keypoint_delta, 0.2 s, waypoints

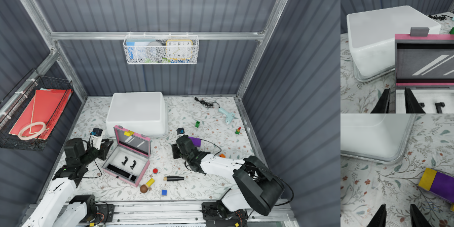R 26 790 430, -36 63 69, 93 19 31, 32. L -312 712 410, 37 45 81, 91 -1 -41, 20. Camera 867, -1 77 64, 100 1 0

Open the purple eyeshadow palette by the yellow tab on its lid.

R512513498553513524568505497 L500501500504499498496499502
